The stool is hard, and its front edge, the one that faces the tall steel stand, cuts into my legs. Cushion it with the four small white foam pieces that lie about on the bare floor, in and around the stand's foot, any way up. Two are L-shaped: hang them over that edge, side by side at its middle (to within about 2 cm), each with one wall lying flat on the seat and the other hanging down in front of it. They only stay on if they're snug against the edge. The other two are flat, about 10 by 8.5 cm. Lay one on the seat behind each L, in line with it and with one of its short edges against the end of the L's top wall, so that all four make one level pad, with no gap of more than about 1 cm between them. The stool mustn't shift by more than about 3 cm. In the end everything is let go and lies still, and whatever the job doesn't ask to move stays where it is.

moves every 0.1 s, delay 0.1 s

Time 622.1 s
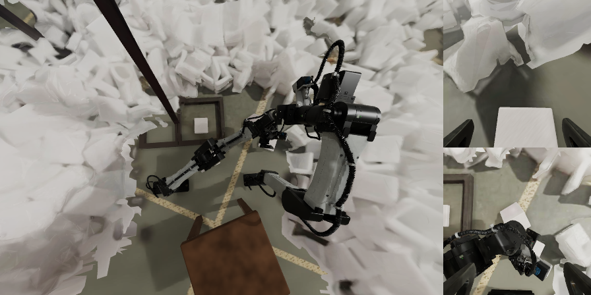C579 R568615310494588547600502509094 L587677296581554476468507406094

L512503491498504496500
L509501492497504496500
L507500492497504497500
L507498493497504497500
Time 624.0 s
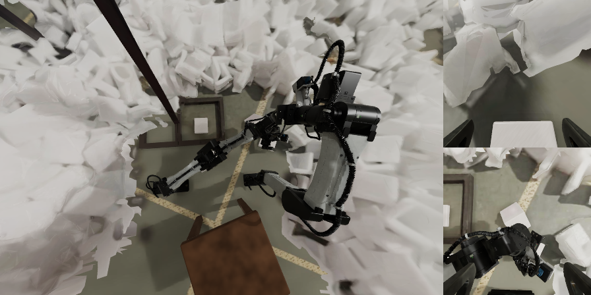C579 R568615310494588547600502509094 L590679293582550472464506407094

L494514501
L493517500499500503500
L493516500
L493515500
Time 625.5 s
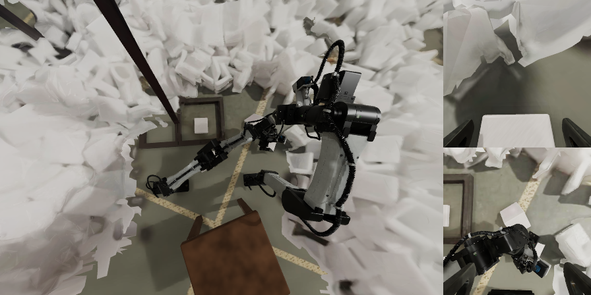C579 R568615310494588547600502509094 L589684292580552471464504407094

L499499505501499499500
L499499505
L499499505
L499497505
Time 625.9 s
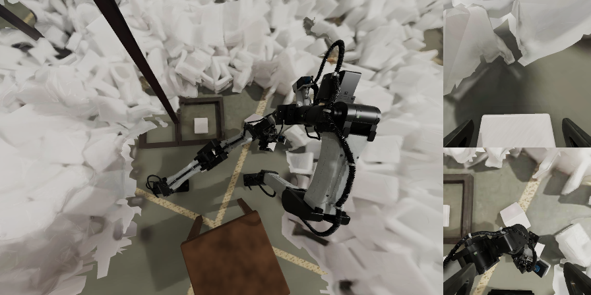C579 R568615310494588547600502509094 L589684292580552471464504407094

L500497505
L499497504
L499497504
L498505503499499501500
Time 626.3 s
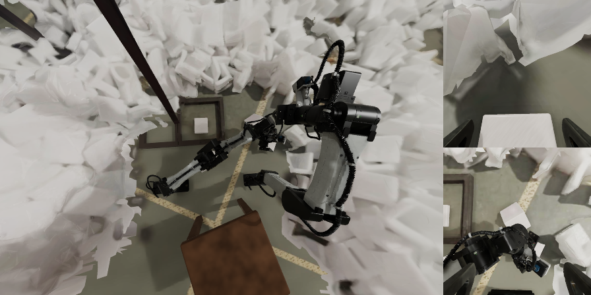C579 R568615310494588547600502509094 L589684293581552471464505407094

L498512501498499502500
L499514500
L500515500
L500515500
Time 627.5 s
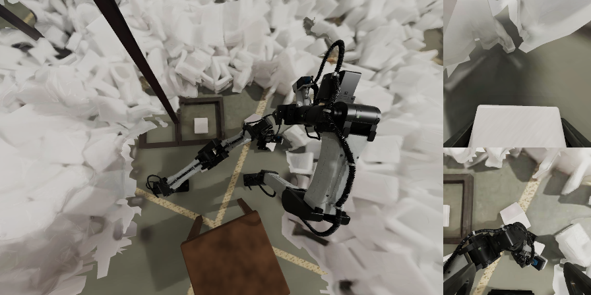C579 R568615310494588547600502509094 L588690293580553471464502407084

L502499501500500500495
L501499501500500500495
L500500500500500501509
hold
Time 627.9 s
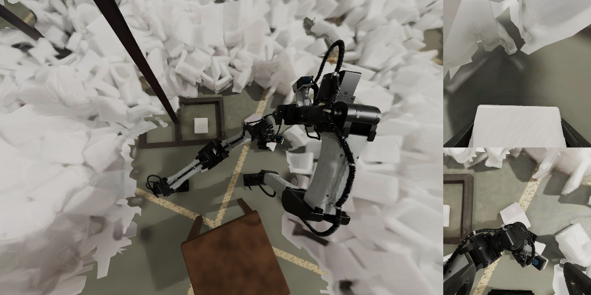C579 R568615310494588547600502509094 L588690294580552471464503407082

L498500499
L498499499
L498499499
L499498499
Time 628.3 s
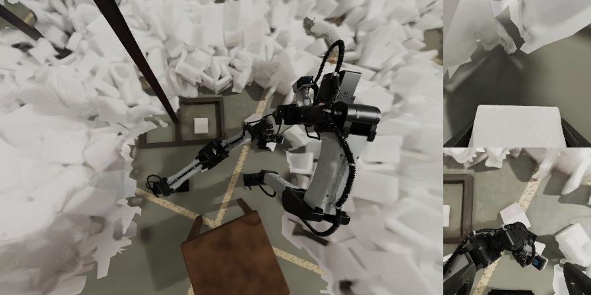C579 R568615310494588547600502509094 L588690293580553471464503407083

L499498499
L499498500
L499498500
L499498500
L499488500501499499500
L499478500501499498500
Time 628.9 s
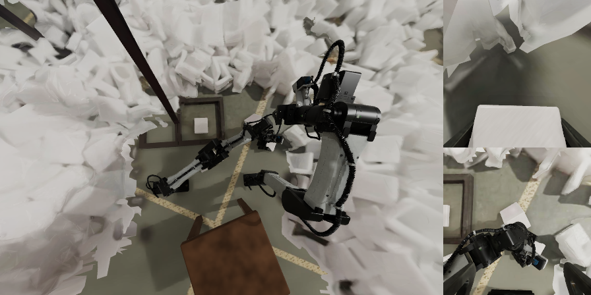C579 R568615310494588547600502509094 L588690293579553471464502407083

L499468500502499497500
L499459500503500496500
L500460500503500495500
L501463501503500495500
L501469501503499496500
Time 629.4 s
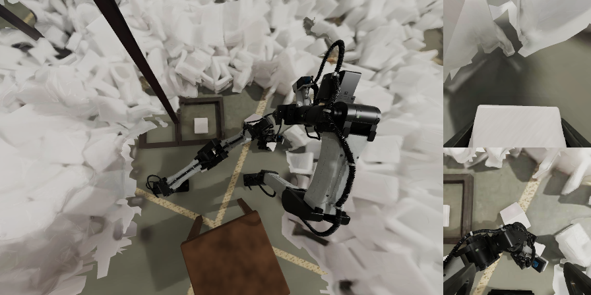C579 R568615310494588547600502509094 L587687293579553471464502407083

L501475501503499496500
L501477501502500496500
L502475502503500496500
L504474503503500495500
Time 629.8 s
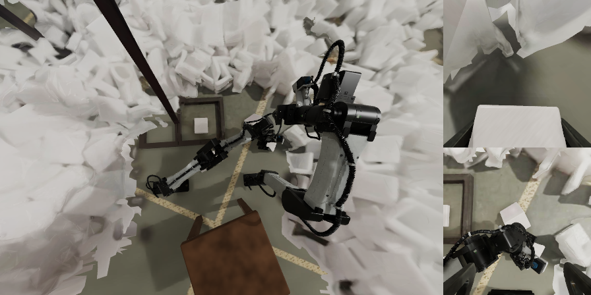C579 R568615310494588547600502509094 L587686292579553470464502407083

L503479502503500496500
L502489501502500498500
hold
L500508501
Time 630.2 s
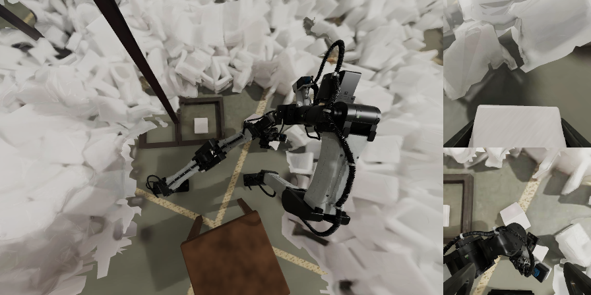C579 R568615310494588547600502509094 L588678293581551472464506407083

L500508500
L500508500
L500508500
L500508500
L500508500
L500507500
L500508500
L500507500
L490506495497501505500
L481504491496502509500
L471500486494503512500
L464489484494504513500
L461472483495504512500
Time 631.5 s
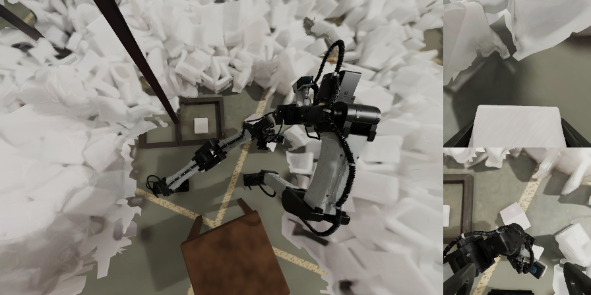C579 R568615310494588547600502509094 L583684291576557469463499407083

L461455482496505509500
L461449480496506508500
L460453477495506508500
L459461474493506509500
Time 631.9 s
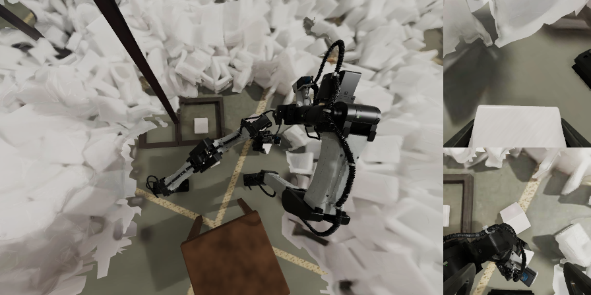C579 R568615310494588547600502509094 L574677287569563465461492408083

L457466471492506510500
L457465469491506510500
L458462468491506509500
L459458468491506507500
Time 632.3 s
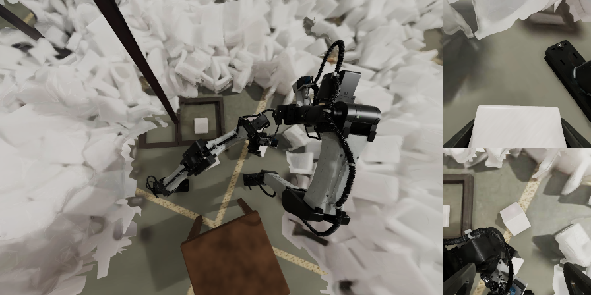C579 R568615310494588547600502509094 L564671281561568459458484411083

L459457467490506506500
L459457466490506506500
L459458465489505506500
L460458463488505505500
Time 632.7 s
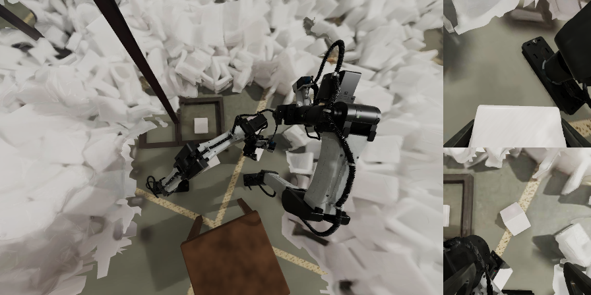C579 R568615310494588547600502509094 L555664274554570454456478413083

L460457462488505505500
L461456461488505504500
L462456460488505504500
L462456458488505503500
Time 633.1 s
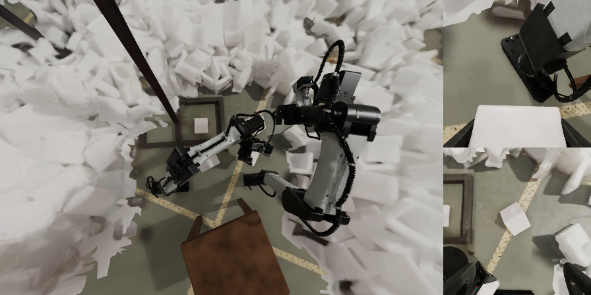C579 R568615310494588547600502509094 L546656268549571449455471416083

L463457458488504503500
L463457457488504503500
L464457456488504503500
L465457454488504502500
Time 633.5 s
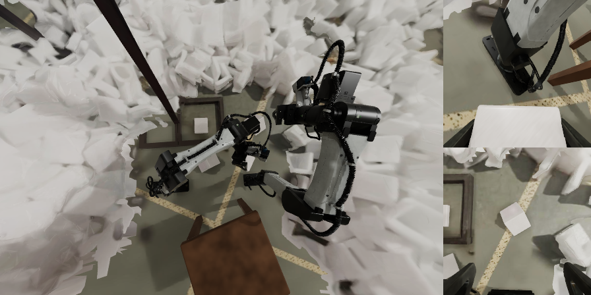C579 R568615310494588547600502509094 L537648261546570445455466418083

L465458452488505502500
L466458452488505501500
L467458453488504501500
L467459452488504500500
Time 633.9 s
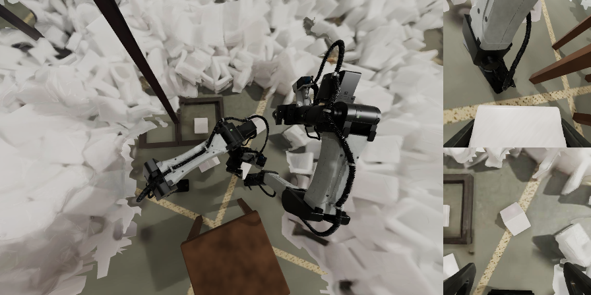C579 R568615310494588547600502509094 L530639252544568441452462421083

L468459452488504500500
L469459451488504500500
L469459452489504500500
L469461451489504499500
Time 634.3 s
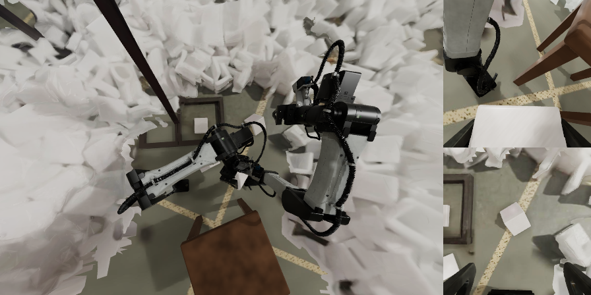C579 R568615310494588547600502509094 L524631242543565438448462424083

L469461452490504499500
L470462452491505498500
L472463453492507497500
L473465453495509496500
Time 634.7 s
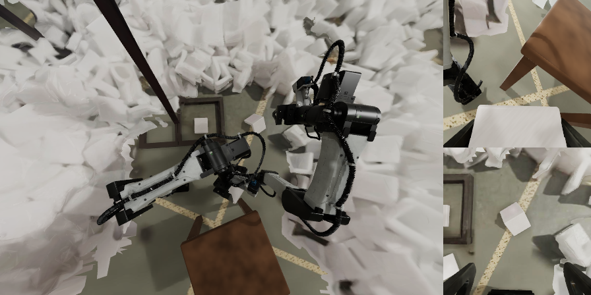C579 R568615310494588547600502509094 L519622231544562435442465427083

L474467453497510496500
L477467453500513495500
L480466454503514494500
L485468455505513494500
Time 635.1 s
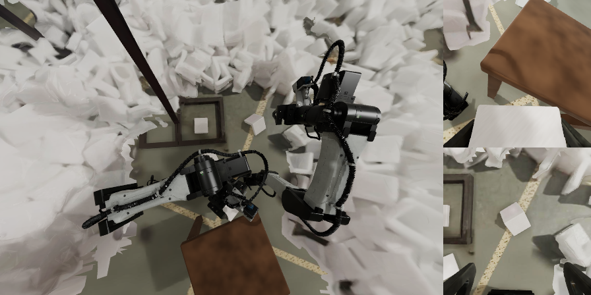C579 R568615310494588547600502509094 L516615218539561431430471434083

L486472456507512496500
L486478457506509499500
L487481458506506502500
L489488459504503504500
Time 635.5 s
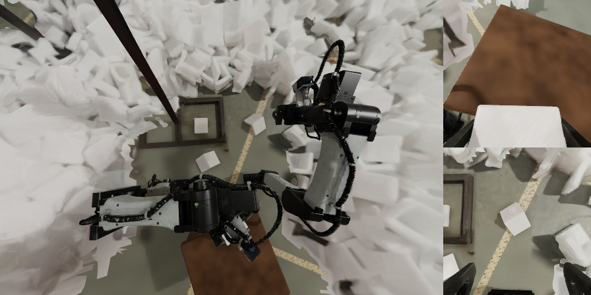C579 R568615310494588547600502509094 L514609203532564430419480445083

L492491460503502503500
L497494461502501500500
L501493460500500496500
L503492459498501492500
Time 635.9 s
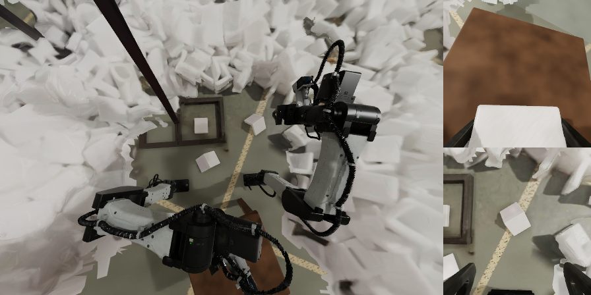C579 R568615310494588547600502509094 L512607188526567431416481450083

L504493459497501489500
L502491459495502485500
L500484459493503481500
L497479459491503477500
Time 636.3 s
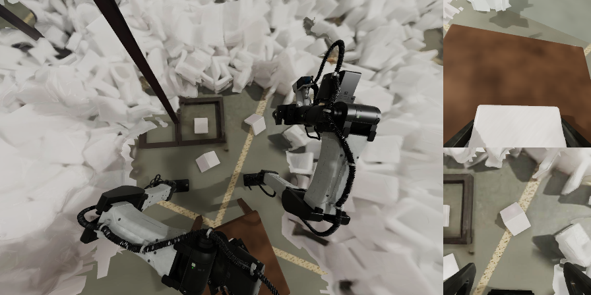C579 R568615310494588547600502509094 L513611174527565429412487455083

L496476459490503475500
L498476473491501480500
L497482480492500484500
L495489485493500487500
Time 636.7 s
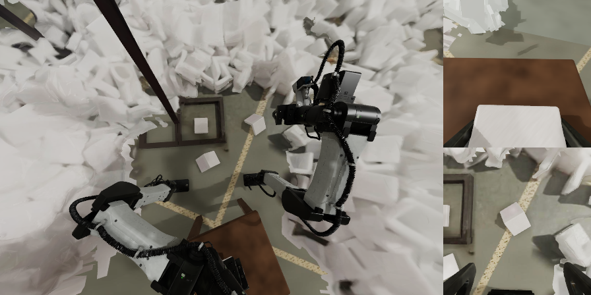C579 R568615310494588547600502509094 L511610162532556424408500461083

L490496486494501490500
L491491489494501492500
L495489496495500494500
L496490501496499496500
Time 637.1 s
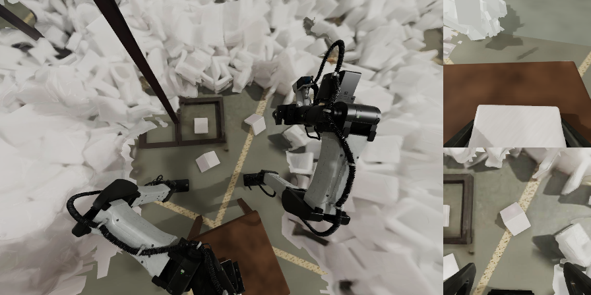C579 R568615310494588547600502509094 L509614158534553422407503462083

L495494504498499498500
L494495505498499500500
L494495505
L493497504498499500500
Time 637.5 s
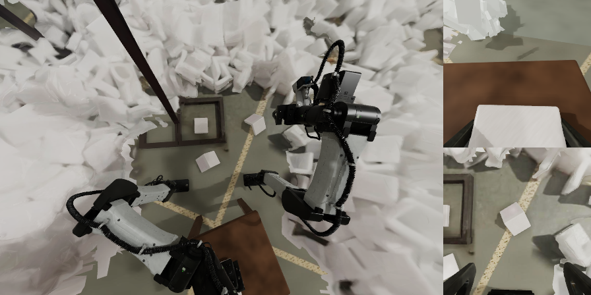C579 R568615310494588547600502509094 L509616157534553422407503462083

L493498504499500501500
L493494504
L494492503
L494492503
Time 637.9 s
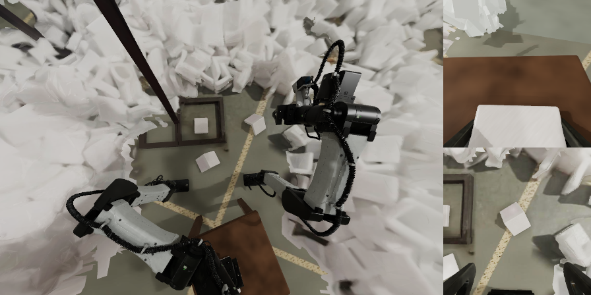C579 R568615310494588547600502509094 L509618158533554423407502462083

L494492503
L494492504
L494492503
L494492503
L495493502
L497496501
hold
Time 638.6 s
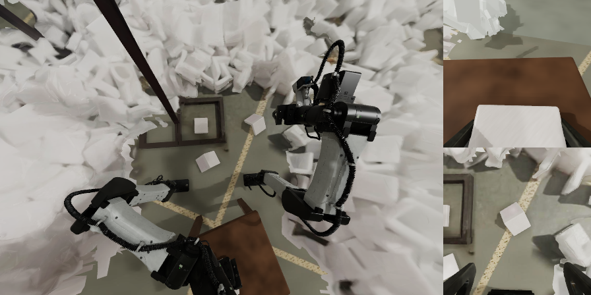C579 R568615310494588547600502509094 L508616159534553422408503462083

L499502500
L499502500
L499502500
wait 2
L499505502500500502500
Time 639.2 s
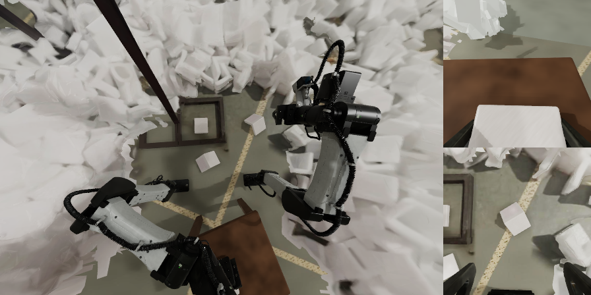C579 R568615310494588547600502509094 L508616159534552422408502462083

L498509505501499503500
L498513507502498503500
L497512508502498502500
L497506506
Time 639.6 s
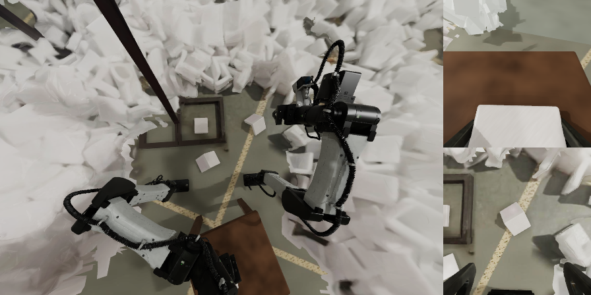C579 R568615310494588547600502509094 L507619160533554422408500461083

L498503504
L500503502
L501503502
L501503502
L501503502
L500503502501499501514
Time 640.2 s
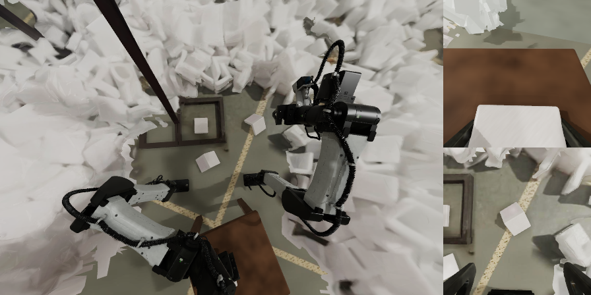C579 R568615310494588547600502509094 L507619161533554423408500461083

L500503502501499501511
L501503502501499501507
L501503502
L501503502
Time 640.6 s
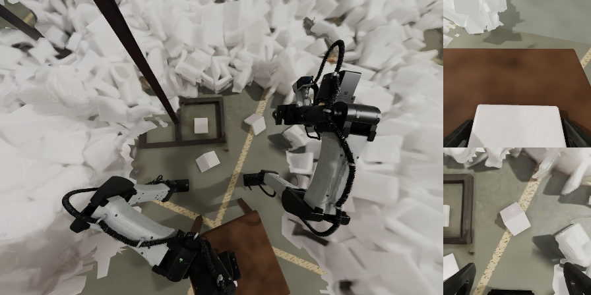C579 R568615310494588547600502509094 L507619161533554422408500461093

L501503502
L501503502
L501503502
L501503501
L501503501
L500493502499499498500
L500482502498499496500
L499477502497499494500
L498471501496500492500
L498464508495498490500
L499458515495495489500
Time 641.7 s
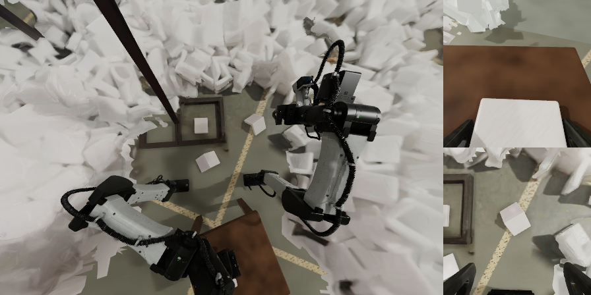C579 R568615310494588547600502509094 L506618163534554423409500459093

L506458524496491489500
L511462529497488491500
L516466532499486493500
L516468534500486493500
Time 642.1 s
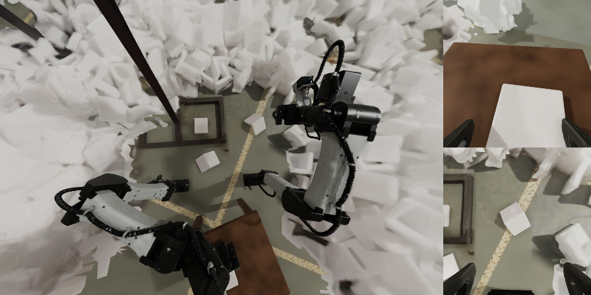C579 R568615310494588547600502509094 L508614172545553428414503449093

L515469534500486493500
L513470535500485493500
L513471535501485494500
L513472536502485494500
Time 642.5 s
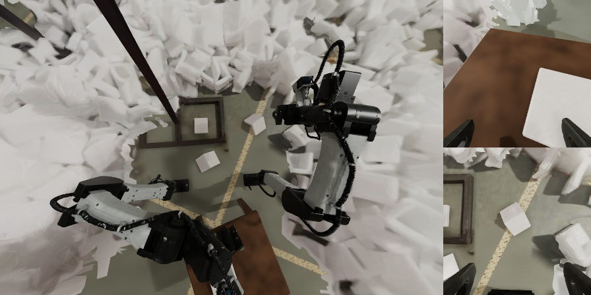C579 R568615310494588547600502509094 L513612185556556439425504434093

L514475536502486495500
L513478537502486495500
L512481536503486495500
L512482536503486496500
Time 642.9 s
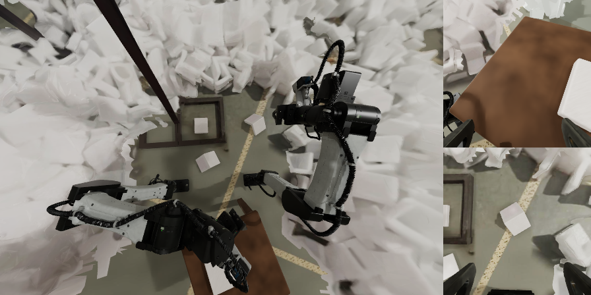C579 R568615310494588547600502509094 L517612198564560452437504422093

L511482536503486496500
L511482537503486495500
L510486537503486496500
L510488537503486497500
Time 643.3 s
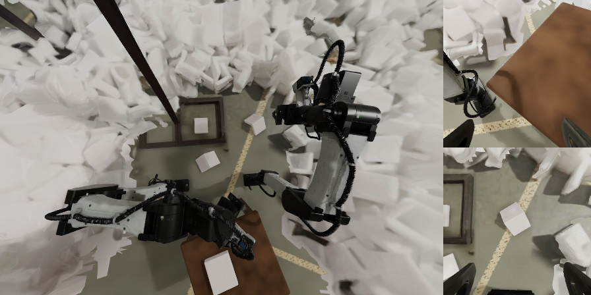C579 R568615310494588547600502509094 L519613212569564466452506413093

L508492536503486498500
L508495536503486499500
L507500535502486501500
L507506534502486503500
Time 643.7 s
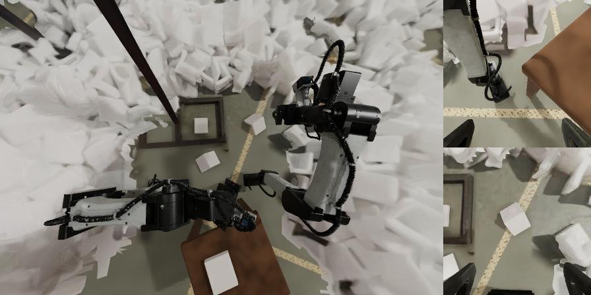C579 R568615310494588547600502509094 L520615225571567480467507406093

L506513532502487505500
L505519531501487507500
L502524529501488509500
L501527528501488510500
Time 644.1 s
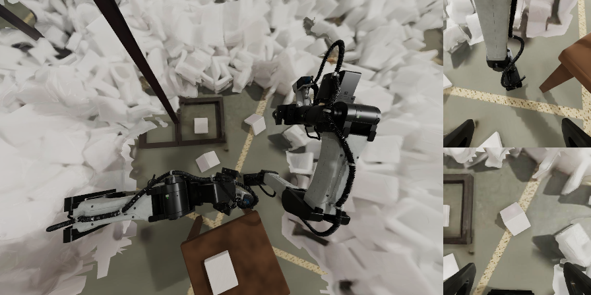C579 R568615310494588547600502509094 L519621236568573492482506402093

L499528527500489511500
L498529526500489511500
L497530526500489511500
L495531524500489512500
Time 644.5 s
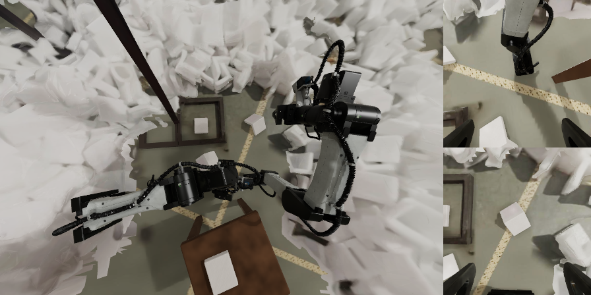C579 R568615310494588547600502509094 L517630245558581500495503400093

L494531524500489512500
L494531524499489512500
L493532524499489513500
L492532523498489513500
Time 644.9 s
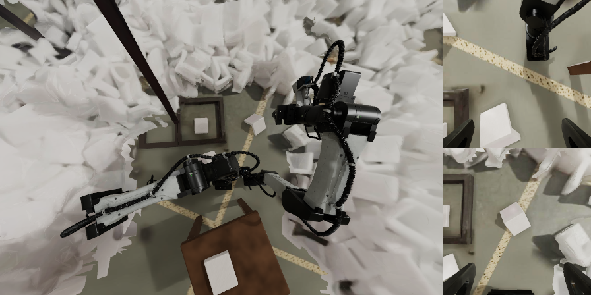C579 R568615310494588547600502509094 L513641253546589505508501400093

L491533523498489513500
L490533522498488513500
L490533522498488512500
L490534522498487512500
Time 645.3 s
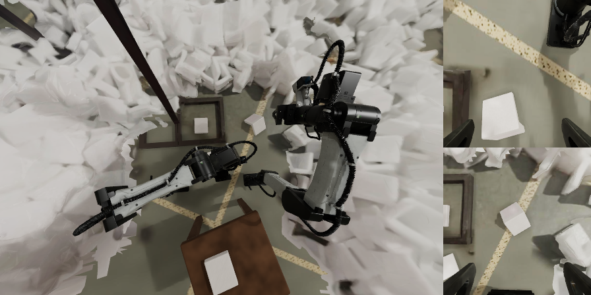C579 R568615310494588547600502509094 L509651261531595507521500402093

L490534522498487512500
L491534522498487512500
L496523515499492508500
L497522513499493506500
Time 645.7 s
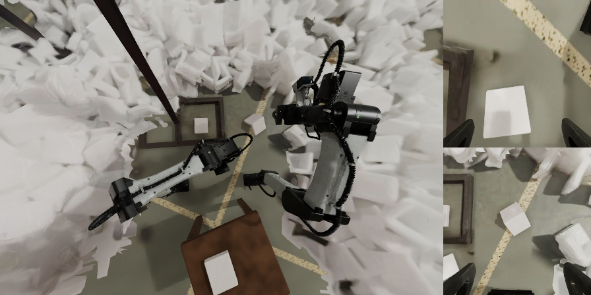C579 R568615310494588547600502509094 L504662267517598506535500406093

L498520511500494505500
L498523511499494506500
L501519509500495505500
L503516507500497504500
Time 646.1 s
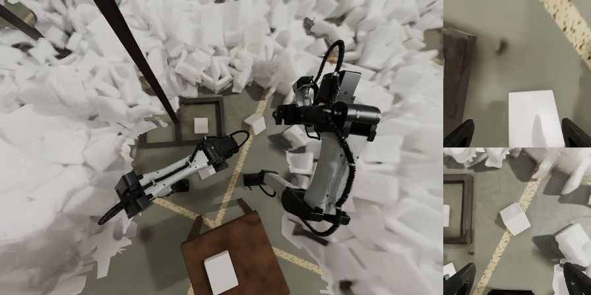C579 R568615310494588547600502509094 L501668270509600505542501409093

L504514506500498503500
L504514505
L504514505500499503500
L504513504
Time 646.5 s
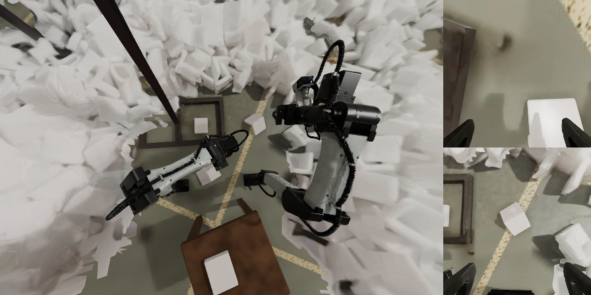C579 R568615310494588547600502509094 L500672271505600503545501411093

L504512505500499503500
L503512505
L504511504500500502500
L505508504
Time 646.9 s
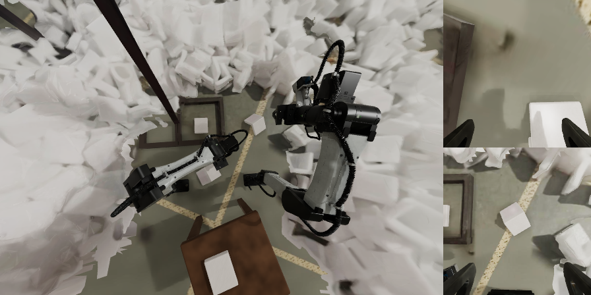C579 R568615310494588547600502509094 L499675271502600502547501412093

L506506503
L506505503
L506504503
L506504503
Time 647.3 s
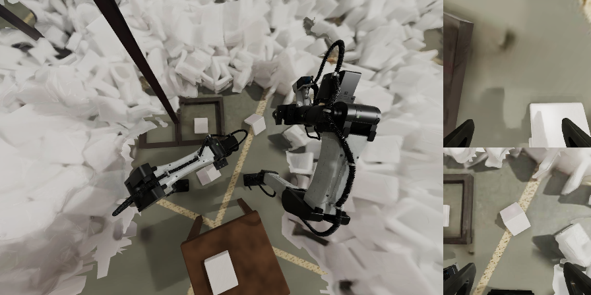C579 R568615310494588547600502509094 L499675271501600502547501412093

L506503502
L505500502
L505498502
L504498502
